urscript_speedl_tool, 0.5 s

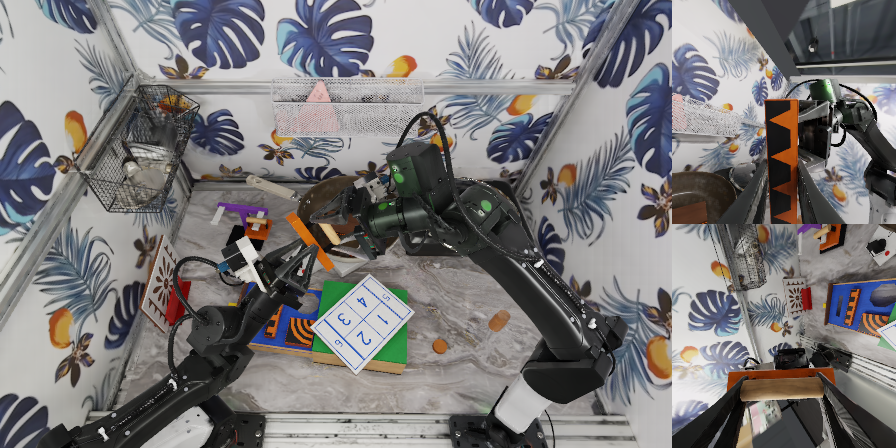R -10 478 366, -87 47 13, 45 88 -13, 68. L -45 494 343, 63 -52 57, 46 -35 -82, 26. Camera 902, 1 78 62, 100 -1 0

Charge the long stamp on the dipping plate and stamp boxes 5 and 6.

speedl(in_tool([-0.002, 0.003, -0.005, -0.01, -0.02, 0.01]), a=5) # right
rq_move(181) # right
speedl(in_tool([-0.006, -0.002, -0.013, 0.00, -0.03, -0.01]), a=5) # left
rq_move(119) # left
